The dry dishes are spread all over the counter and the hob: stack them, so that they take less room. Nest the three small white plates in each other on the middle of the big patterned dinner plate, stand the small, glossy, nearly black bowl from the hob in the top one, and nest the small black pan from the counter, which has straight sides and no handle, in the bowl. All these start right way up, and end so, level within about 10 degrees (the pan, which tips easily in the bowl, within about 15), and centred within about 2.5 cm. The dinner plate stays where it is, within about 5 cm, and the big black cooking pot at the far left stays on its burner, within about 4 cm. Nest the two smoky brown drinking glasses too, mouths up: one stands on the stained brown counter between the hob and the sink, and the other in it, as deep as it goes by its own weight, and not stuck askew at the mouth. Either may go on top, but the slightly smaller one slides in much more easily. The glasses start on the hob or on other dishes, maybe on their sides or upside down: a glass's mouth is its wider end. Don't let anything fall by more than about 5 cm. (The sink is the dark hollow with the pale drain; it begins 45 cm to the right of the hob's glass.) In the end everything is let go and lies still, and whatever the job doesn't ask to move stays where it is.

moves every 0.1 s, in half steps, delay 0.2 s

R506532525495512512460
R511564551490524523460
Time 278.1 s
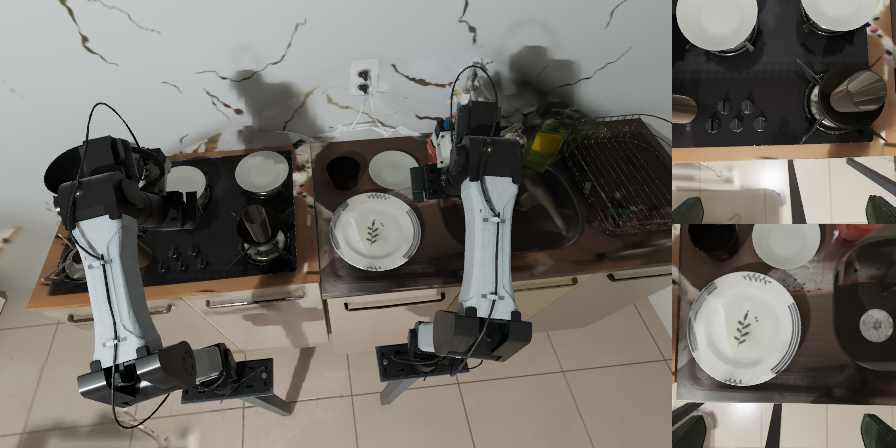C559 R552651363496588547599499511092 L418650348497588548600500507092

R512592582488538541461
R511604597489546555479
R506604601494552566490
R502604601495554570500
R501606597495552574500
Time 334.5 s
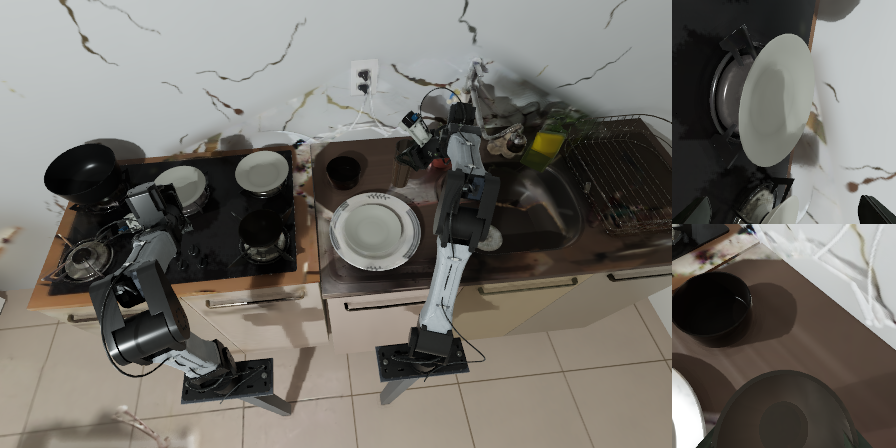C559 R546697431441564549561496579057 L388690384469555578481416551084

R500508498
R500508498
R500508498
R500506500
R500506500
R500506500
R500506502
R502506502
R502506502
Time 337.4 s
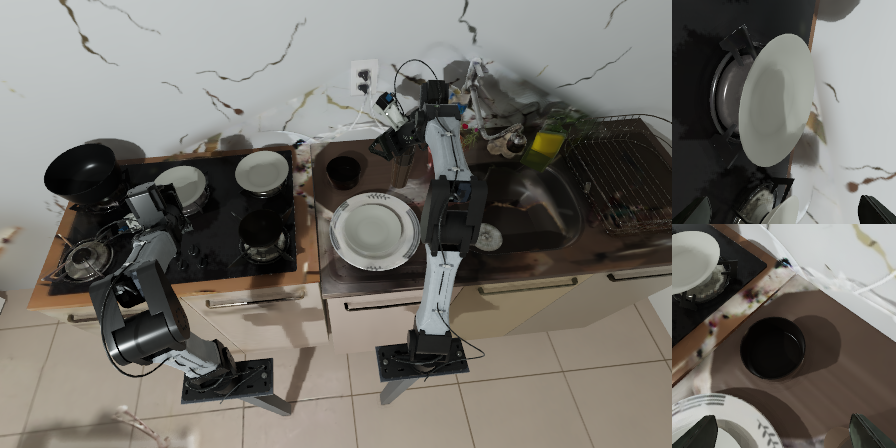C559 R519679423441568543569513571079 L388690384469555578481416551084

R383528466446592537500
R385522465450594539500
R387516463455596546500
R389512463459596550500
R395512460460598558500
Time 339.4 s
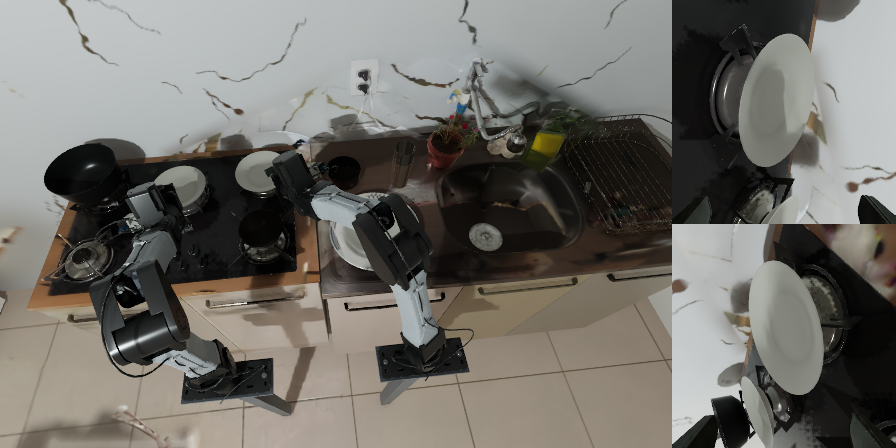C559 R457694403453558567535582454079 L388690384469555578481416551084

R500492500
hold
hold
hold
R498542500496498500460
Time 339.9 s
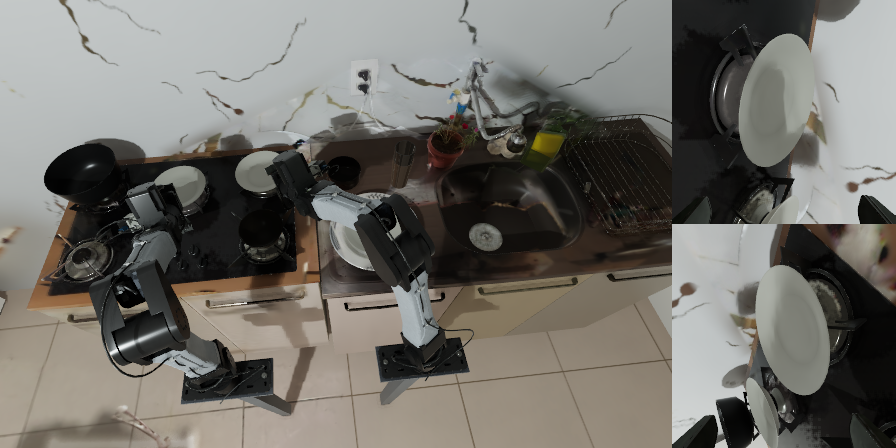C559 R457692403453556568534583455079 L388690384469555578481416551084

R496582502494498497460
R489602507492498497474
R483618514488496495492
R480608520486496495500
R476582524488496497500
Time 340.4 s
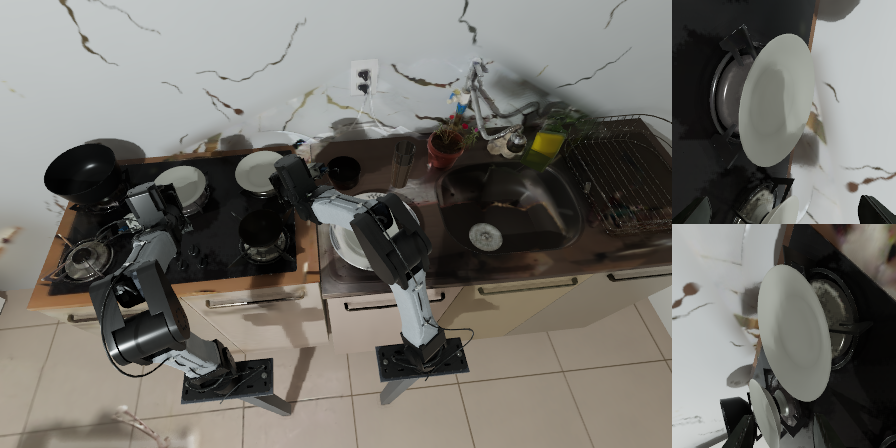C559 R455698405451553569532585457033 L388690384469555578481416551084

R468546535494498499500
R464520543
R468518539
R475528534
R484536523494498497500
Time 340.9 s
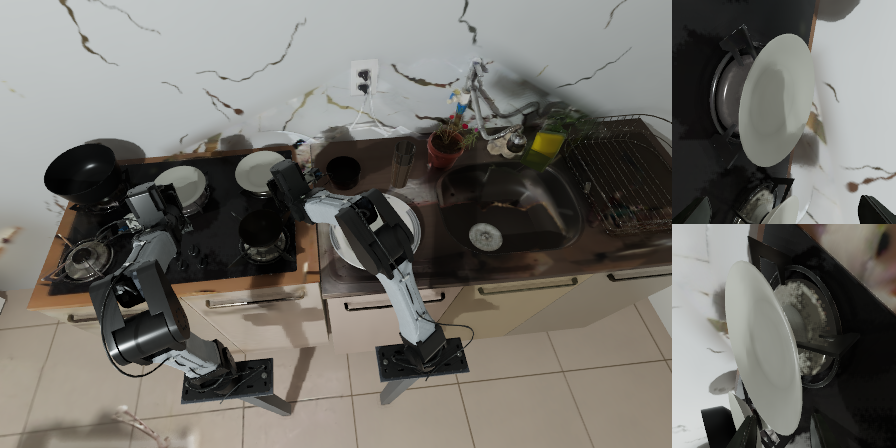C559 R451705410451555568533583456032 L388690384469555578481416551084

R488534515494498497500
R491532509494498497500
R493534509494498497500
R493532509494498497500
R493534507494498497500
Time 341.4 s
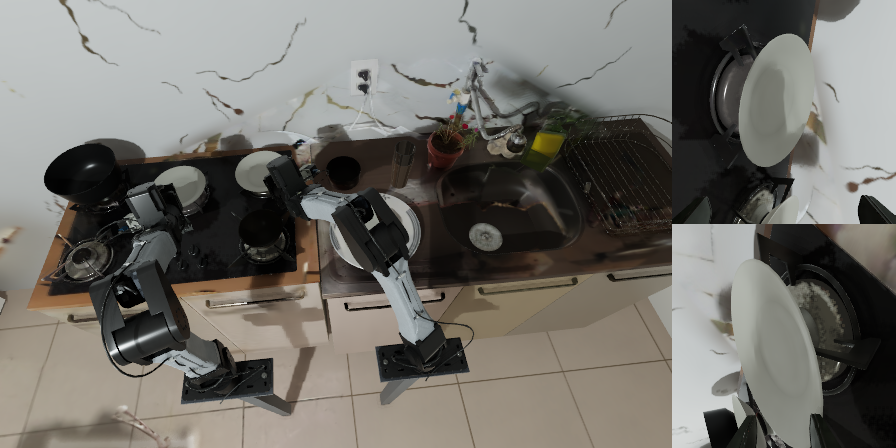C559 R449705411451555568533583456032 L388690384469555578481416551084

R498532504494498497500
R502532500494498497500
R502526498494498497500
R504516500
R506506503
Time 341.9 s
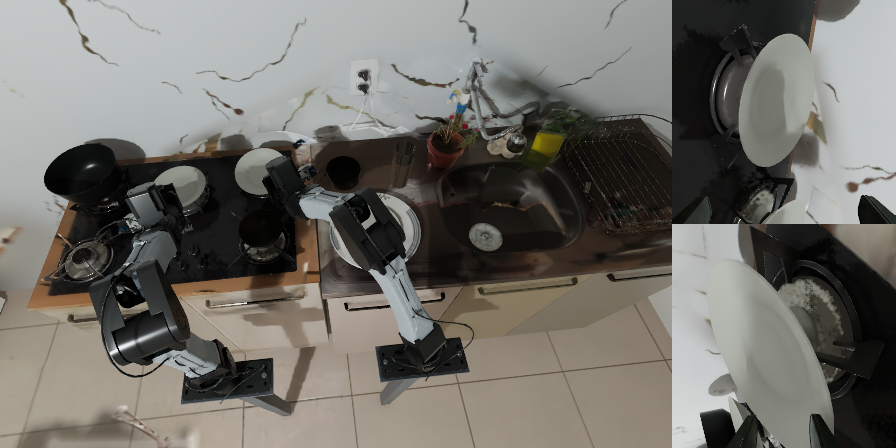C559 R448709412450557566534582455032 L388690384469555578481416551084

R506498505
R504496504
R504496504
R504496504
R502496502
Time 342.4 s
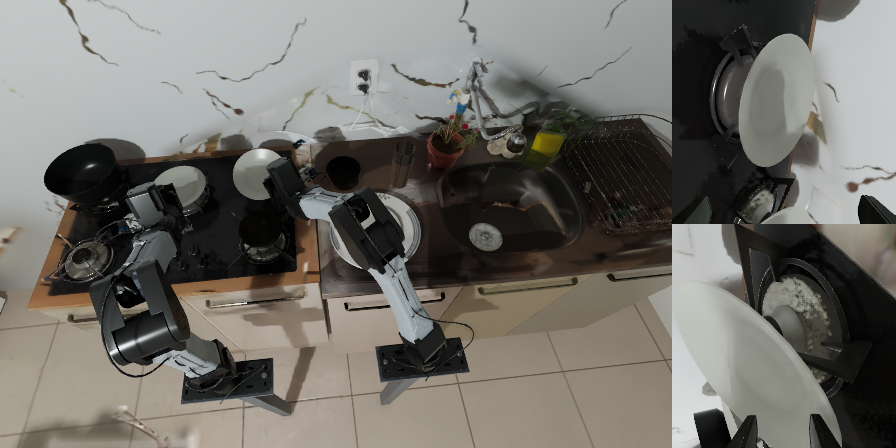C559 R448710412450558565535581454032 L388690384469555578481416551084

R502496502
R502496502
R502496502
R502496502
R502496502
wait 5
R500498500500500500468
R500498500500500500468
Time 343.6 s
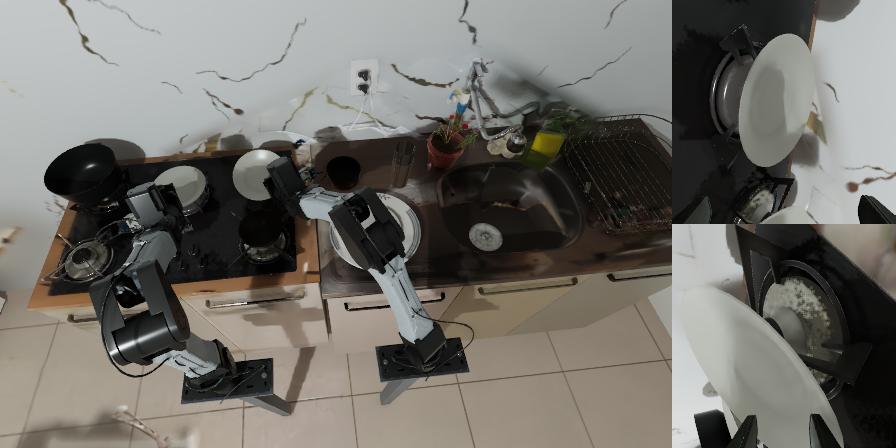C559 R448710412451558565535582454032 L388690384469555578481416551084

R498498500500500500490
R494496495
R492496495
R492496495
R492496495
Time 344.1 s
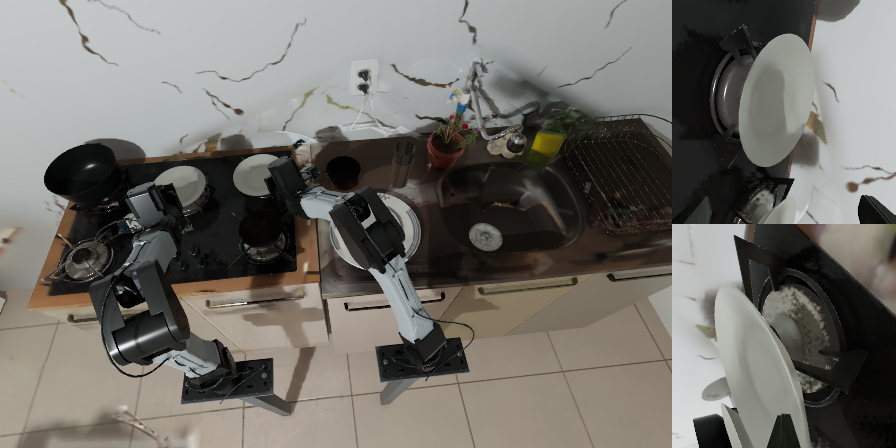C559 R449710413452558566535581453000 L388690384469555578481416551084

R494496497
R494496497
R496496500
R496496500
R496496500
R496498500
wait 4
R512490485500496500500
R525480472
R540480460500488500500
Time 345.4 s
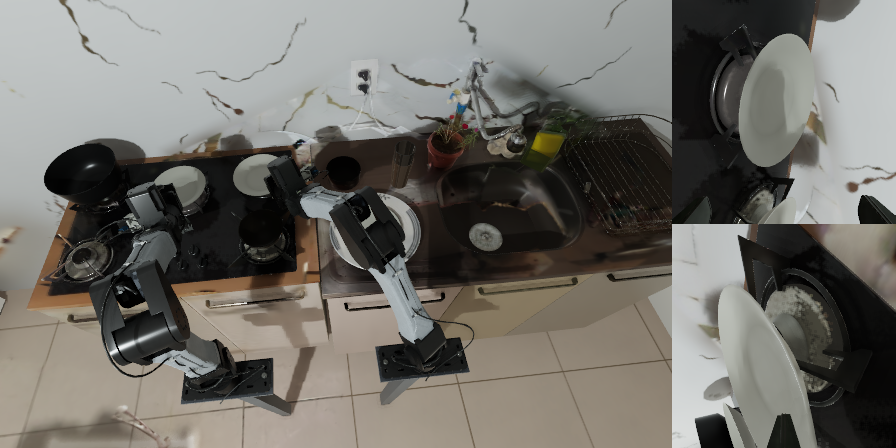C559 R449709413452558566534581453000 L388690384469555578481416551084

R549470455502480500500
R544484456504474500500
R544502464504472500500
R527512474506476503500
R514510481506482503500
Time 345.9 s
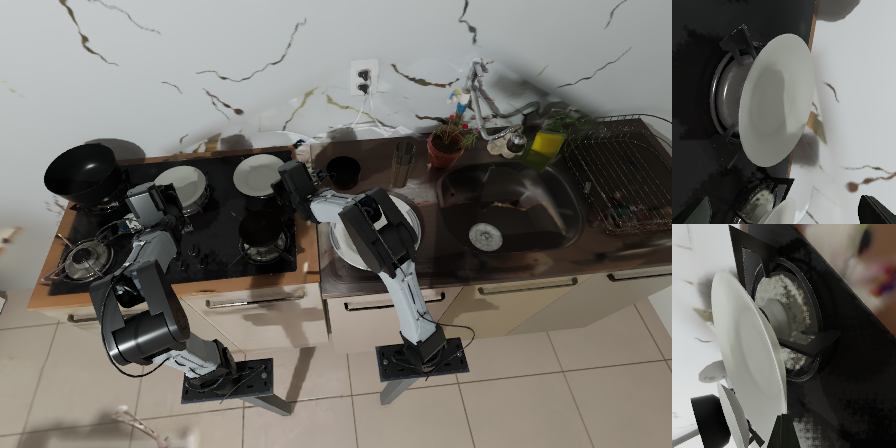C559 R455710406445558560539581456000 L388690384469555578481416551084

R507500487506488503500
R509500489502492500500
R513502491
R515502493
R517502494
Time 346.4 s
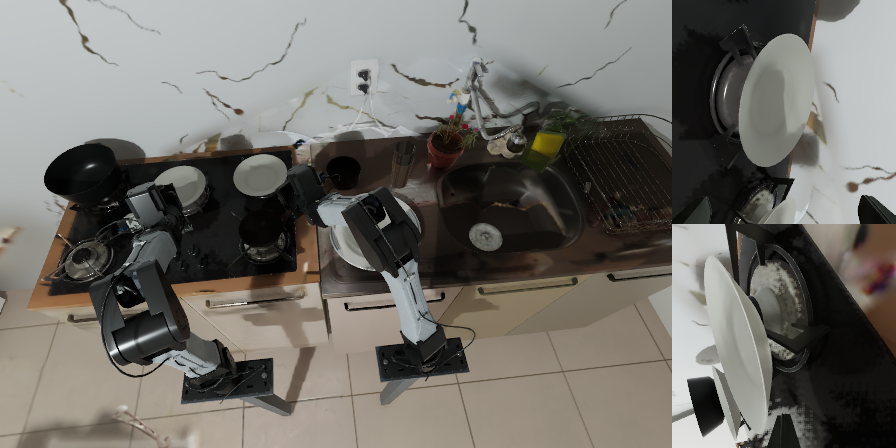C559 R455711404440556557540583461000 L388690384469555578481416551084

R517502496
R512496497
R506488499
R502484500
R500486500
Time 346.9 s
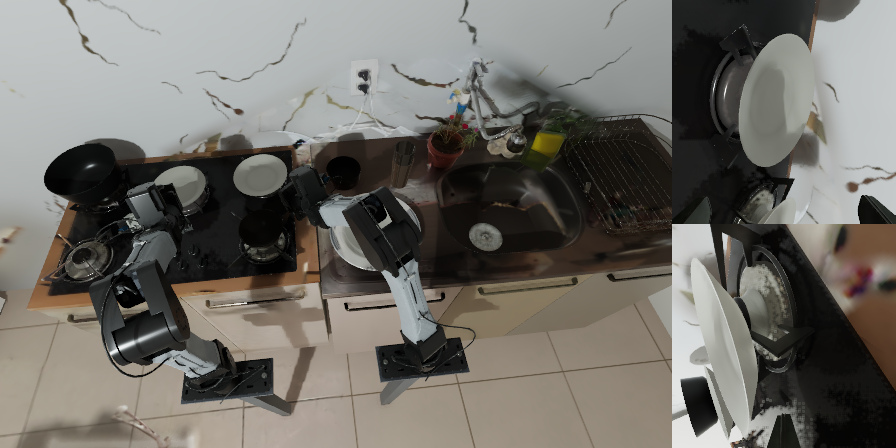C559 R457713403440557556542582460000 L388690384469555578481416551084

R500490502
hold
hold
hold
R502502500500500500532
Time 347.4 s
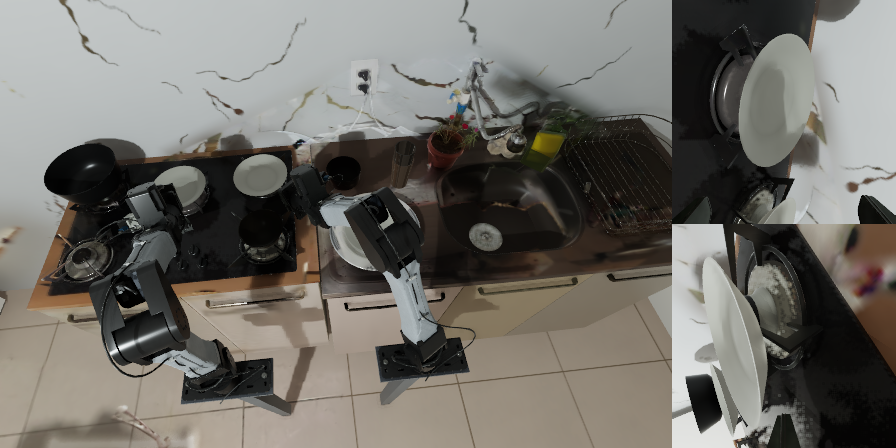C559 R457711404440556557541583462000 L388690384469555578481416551084

R500502500500500500532
R500502500500500500519
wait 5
R489498513
R475494526
R466492537
R460500542
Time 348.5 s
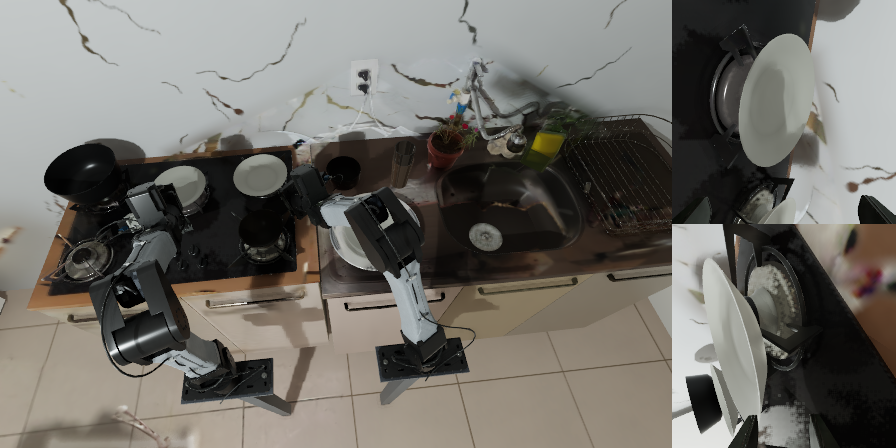C559 R457710404440556557541583462031 L388690384469555578481416551084

R467524531494500495500
R474536524493500493500
R480532516494500495500
R485526511
R489524507
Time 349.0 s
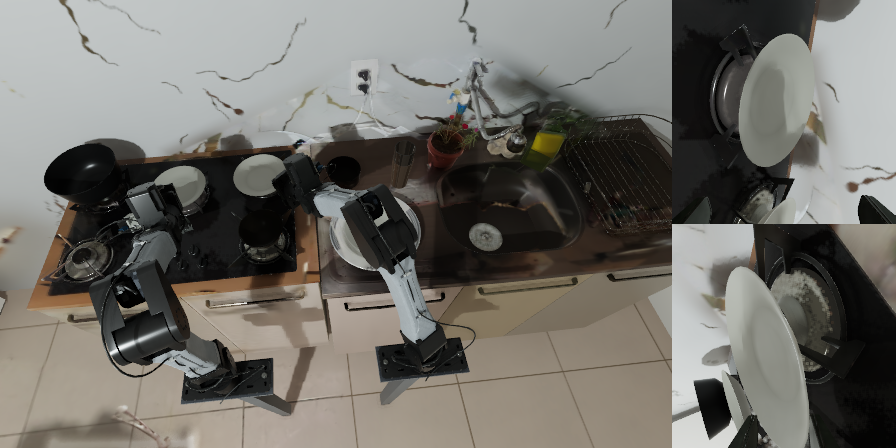C559 R452707410439555557540583462031 L388690384469555578481416551084

R489524507
R489524507
R489524507
R492520503
R494514499
R496506500
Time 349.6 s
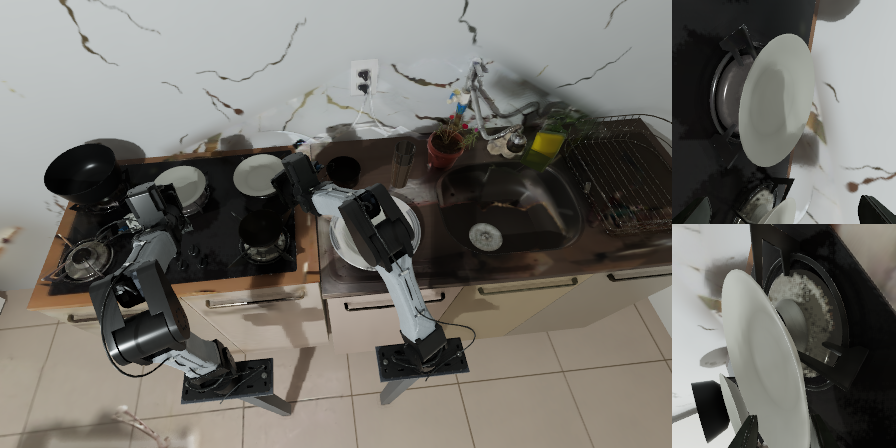C559 R451709411440556556541583461031 L388690384469555578481416551084

R496502500
R496502498
R498502498
hold
hold
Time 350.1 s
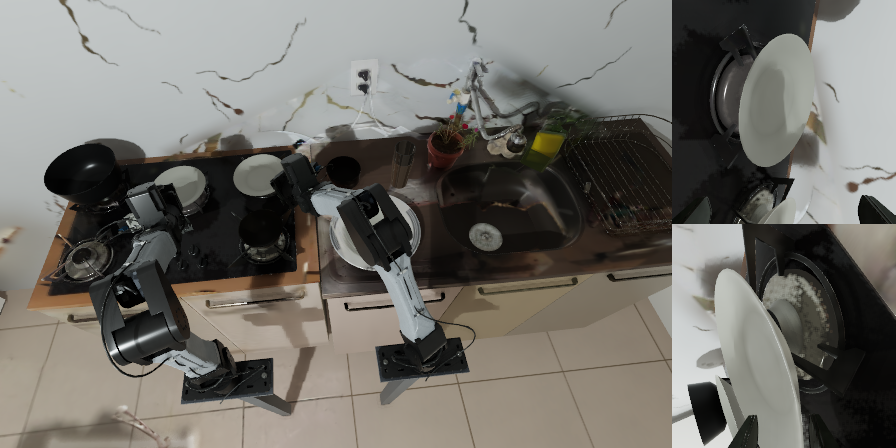C559 R451710411440557556542582461031 L388690384469555578481416551084

hold
R500502500500500500468
R500502500500500500468
R500500500500500500490
R500490502
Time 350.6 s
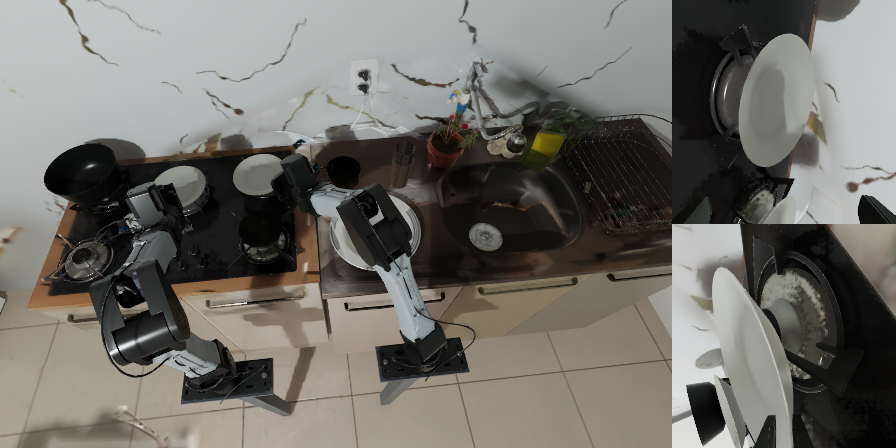C559 R451711411441558556542582460004 L388690384469555578481416551084

R500490502
R500490502
R498490502
R500490502
R500490502
R500492502
R500492502
R500492502
R498492500
R498492500
R500492500
R500492500
R500494500
R500494500
R500494500
R500494500
R500494500
R500494500
R500494500
R500494500
R500494500
R500494500
R500494500
R500494500
R500494500
R500496500
R500496500
R506464505502502502497
R511432509504504504497
R541410508504496504497
R564394506504486504497
R605412494504468504497
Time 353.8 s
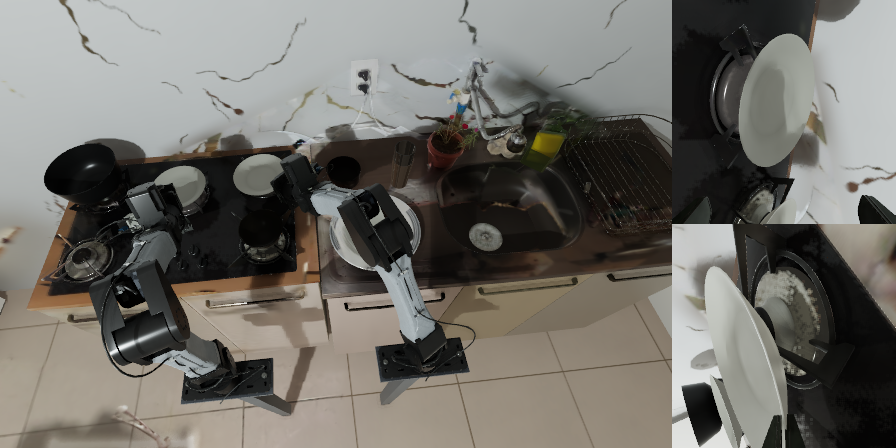C559 R452707410441559555543581459004 L388690384469555578481416551084

R631444477504452502497
R638488447502446500497
R630518426498442500497
R621528413498446502497
R617522413501450506497
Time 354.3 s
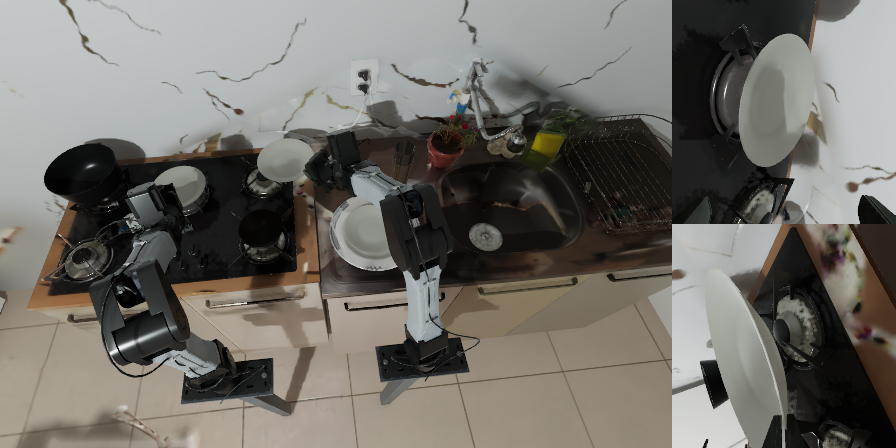C559 R482695408433559544550581468004 L388690384469555578481416551084

R619516415505458509497
R621516415507466509497
R619522413507474511497
R617526413505482511497
R613534411505488513497
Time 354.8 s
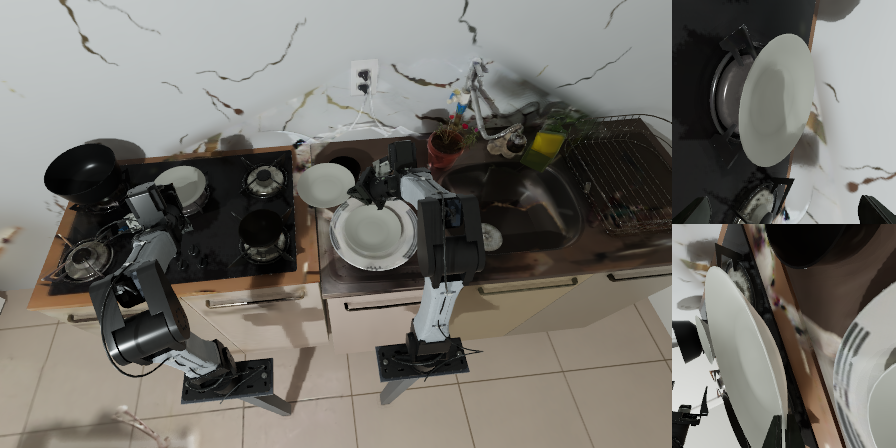C559 R512701393428562531556579474004 L388690384469555578481416551084

R607538410505492513497
R586546418505494515497
R565554428507496515497
R529554453507494515497
R501558470504492517497
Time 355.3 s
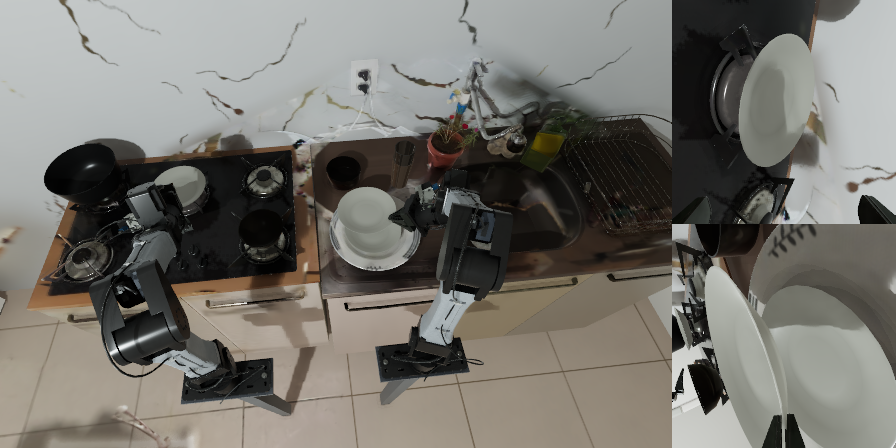C559 R538710378429563533557578474004 L388690384469555578481416551084

R485552485500494518497
R480552480492494521497
R480538476488496523497
R480524478488498523497
R480516478488500523497
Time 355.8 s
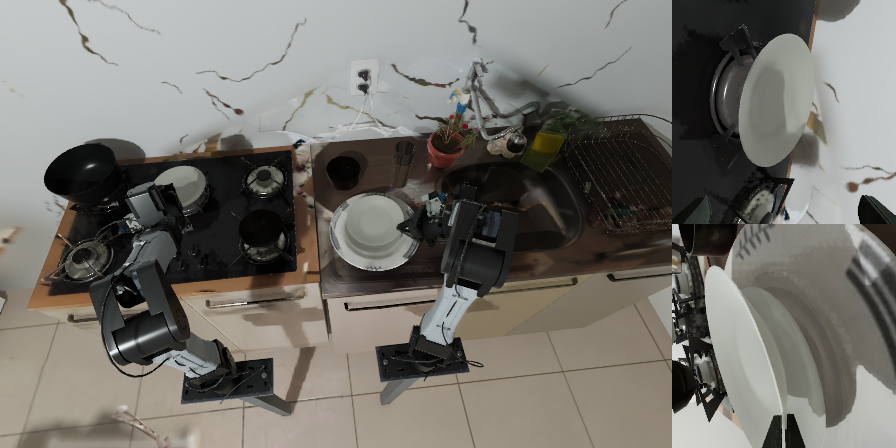C559 R540717378430562535560578481004 L388690384469555578481416551084

R480516478488500523497
R480516478488500523497
R482514480488500523497
R484512482490500519497
R489504489493500513497
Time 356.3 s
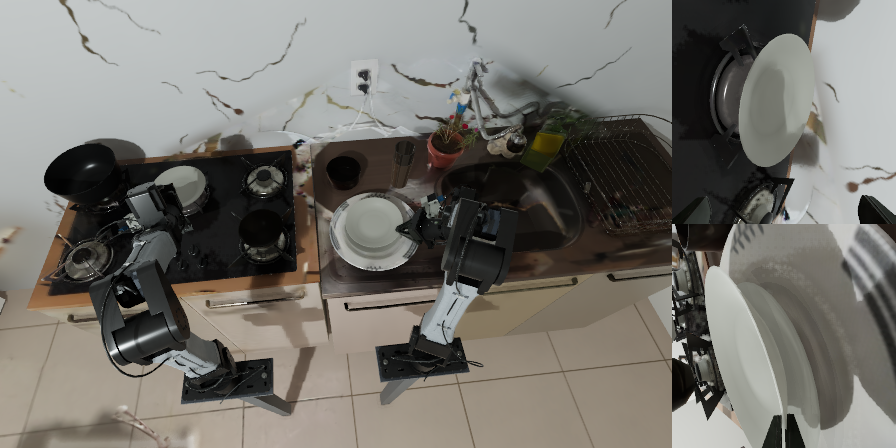C559 R539719376428560534557580480004 L388690384469555578481416551084

R493498493497500510497
R496498498497500506497
hold
hold
hold
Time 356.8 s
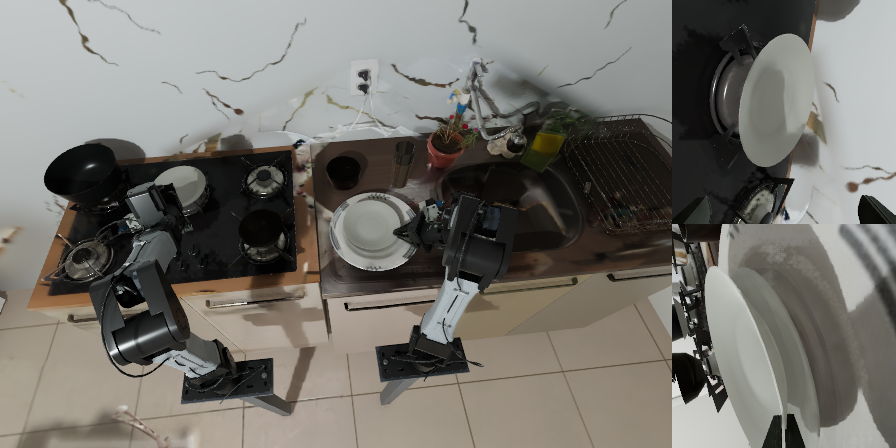C559 R538719375424556533552583478004 L388690384469555578481416551084

hold
hold
R500500502500500498514 L500538498496500500460
R502500502500500498508 L500578496494500497460
R516486500500502498500 L498604496492500497470
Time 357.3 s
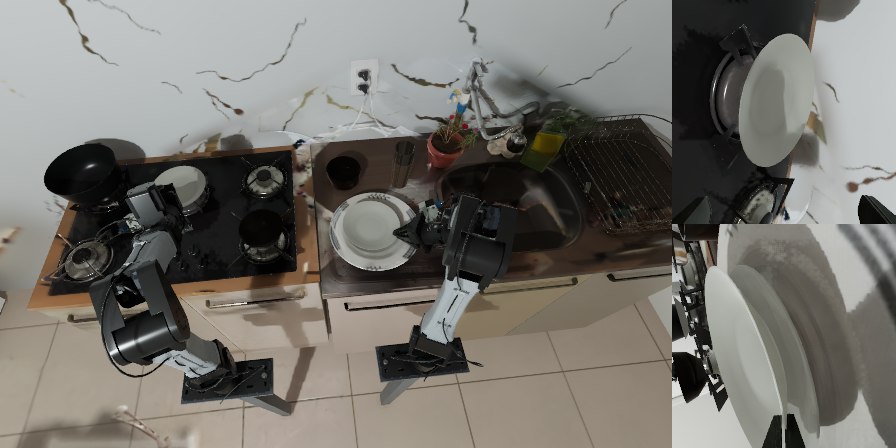C559 R538719375424556532551583478006 L387689384468553578482416550062

R534474499502502496500 L499614494490502497488
R548454507511502493500 L496580502494500499494
R555440515521498486500 L493556509
R547410511524490478500 L490536515498500500500
R544386506529482469500 L488526523
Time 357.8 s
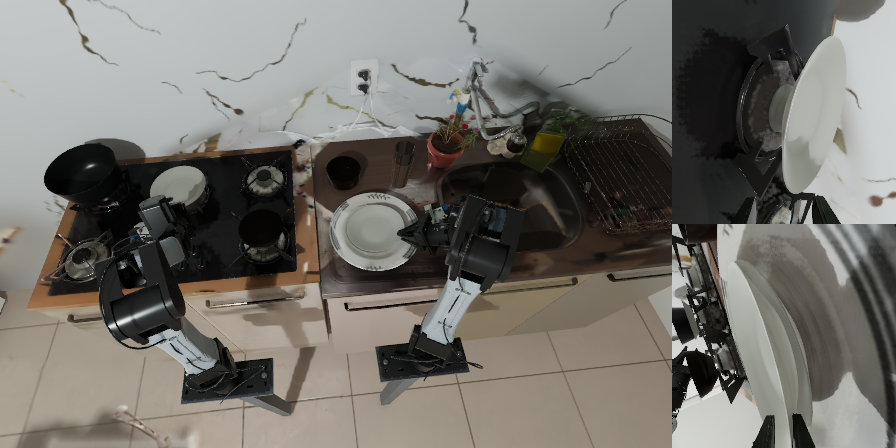C559 R542715372422555531547583471012 L386705386468554578481416551032

R531364513536472443500 L487510531
R521362512536464419500 L482496538
R514372505533468405500 L480488542
R512384499528474402500 L482492540
R523418492518486413500 L487498535
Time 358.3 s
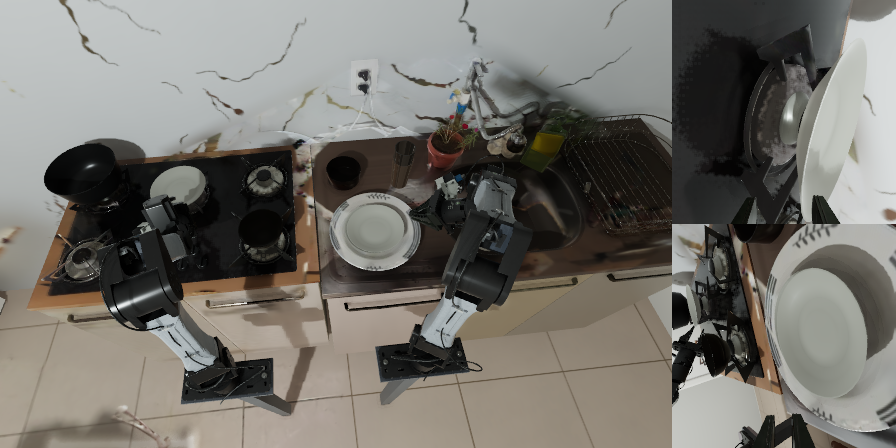C559 R545686374433567530569572492011 L384708391469555577481416551032

R533442493513494425500 L489502531
R535474493507500446500 L492502521
R532490497504502462500 L496500516
R526496499503504474500 L497500510
R520494500504502478500 L499500510
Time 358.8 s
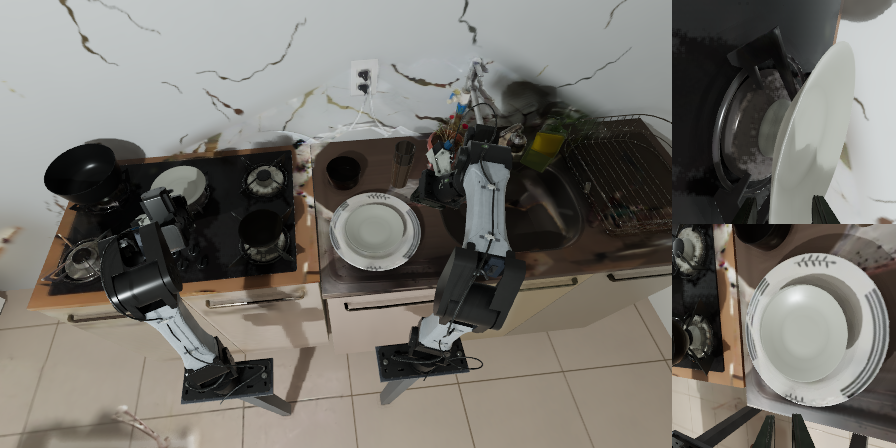C559 R545675373456584532589546503011 L382708395468554578481416551032

R516492500504502482500 L499500508
R514490499504502482500 L499502508
R514490501506502484500 L499502506
R512492499503502488500 L500502504
R508496501501502494500
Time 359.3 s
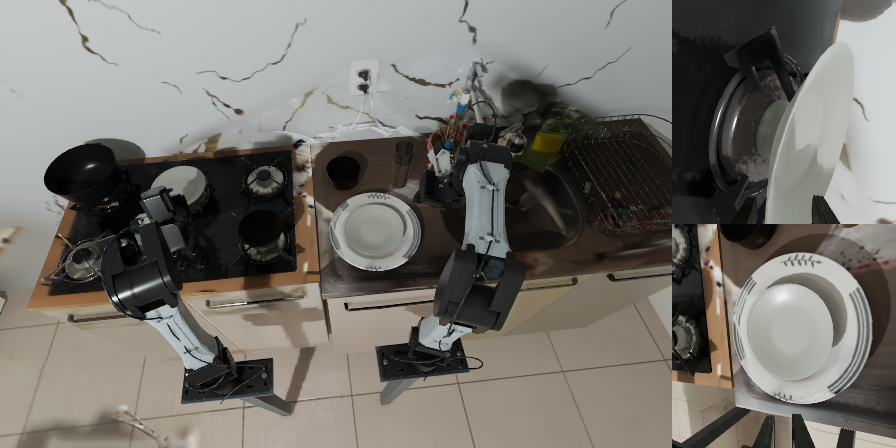C559 R547674372461586533591540503011 L382708396468555578481416551032

R504500502
hold
hold
hold
hold
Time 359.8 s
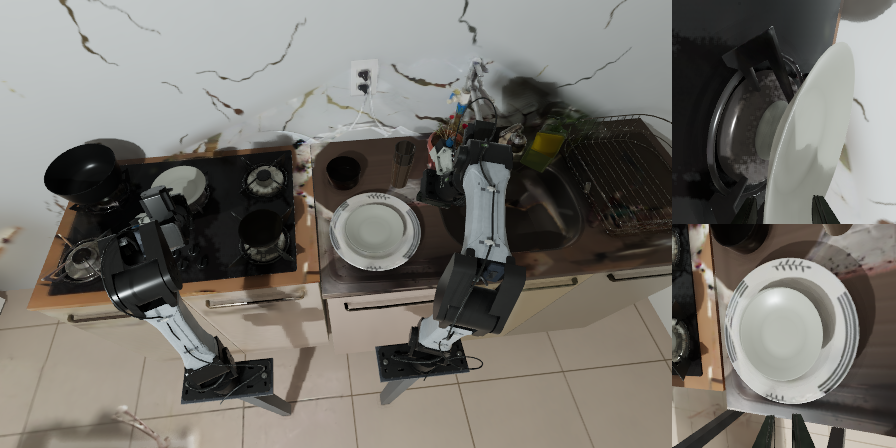C559 R548673372464587534593537503011 L382708396468555578481416551032

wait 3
L500500500500500500468
L500498500500500500468
L500498502500500500491
L498496502
L498496502
L500496502
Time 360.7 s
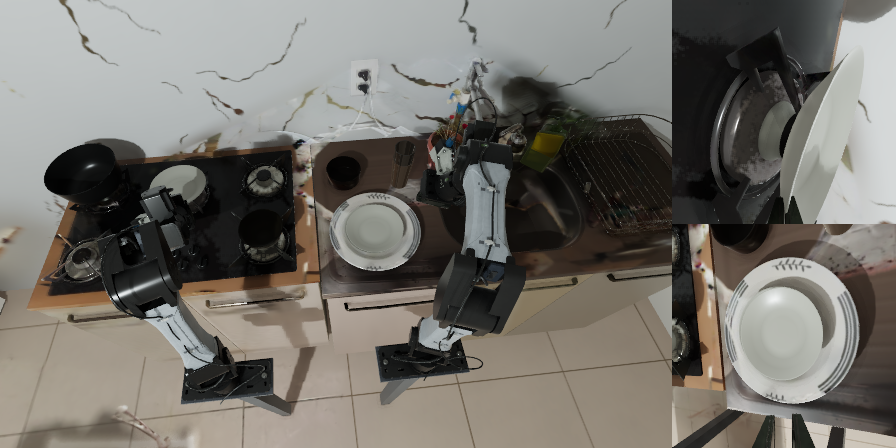C559 R548673372464587534593537503011 L382709396468555577481417552002

hold
L500496502
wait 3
L502464504502502502499
L505432507506502503499
L539412510508512501499
L573394513512522497499
L622388528518538496499
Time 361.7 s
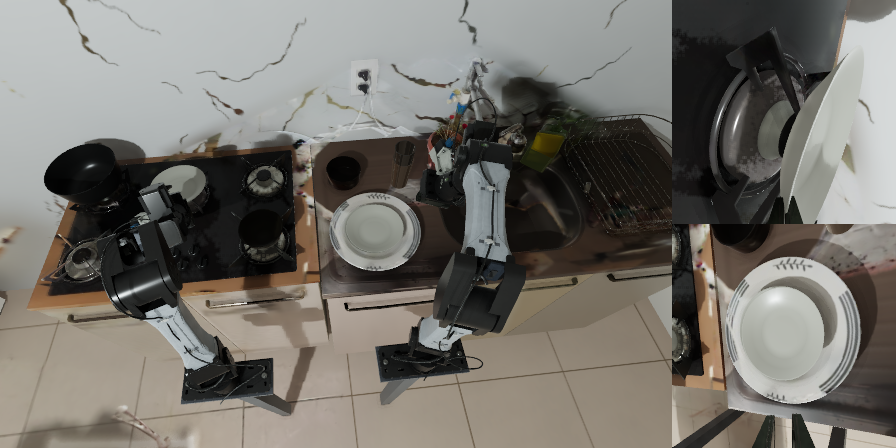C559 R548674372464587534593538503011 L382707395470559575479420556002

L655386539525550494499
L674400533522560496499
L681418522518564498499
L680432508516566500499
L681440500514568501499
